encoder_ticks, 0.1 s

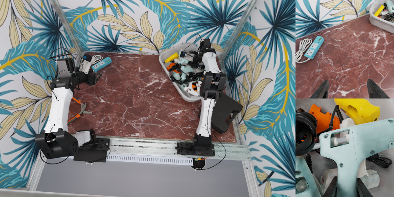R joints -4 141 130 -49 -19 -77, 593 -290 91, 46 30 -83, 88 -27 39, 28. L joints 11 64 62 -40 29 23, 326 282 273, 73 -36 -59, -44 -90 1, 57. Camera -188 -31 951, 48 2 -88, 5 -100 0
2003,3656,3524,1485,1830,1170,28,2174,2771,2757,1591,2383,2310,57

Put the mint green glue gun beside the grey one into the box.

1998,3657,3532,1450,1847,1162,0,2174,2771,2757,1591,2383,2310,58
